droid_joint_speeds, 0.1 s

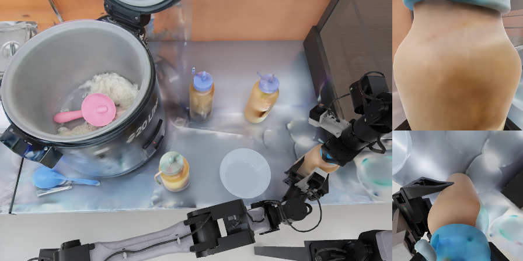R joints -3 94 51 -47 1 -41, 258 -318 212, 0 0 -100, 62 -78 -1, 56. L joints -77 189 130 64 -39 3, 248 -311 104, 78 -63 6, -63 -78 0, 73. Camera 36 70 885, 40 -3 -92, -3 -100 2

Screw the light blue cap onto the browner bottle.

[0.03, 0.01, 0.02, -0.01, 0.05, 1.03, 0.83, 0.00, 0.00, 0.00, 0.00, 0.00, 0.00, 0.65]
